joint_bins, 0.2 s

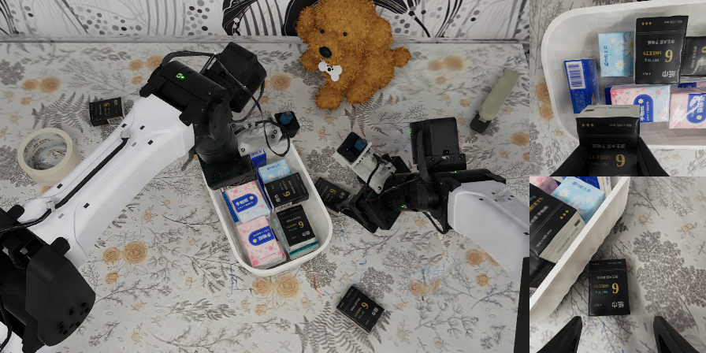R joints 7 107 62 -19 -30 -40, 395 -174 50, 32 54 -78, 82 -57 -5, 66. L joints -33 132 126 -74 4 35, 401 27 120, 13 -14 -98, -93 -37 -7, 38. Camera 52 -39 808, 44 2 -90, 2 -100 -1

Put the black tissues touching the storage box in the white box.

128 128 127 129 128 128 181 128 127 127 129 128 128 70
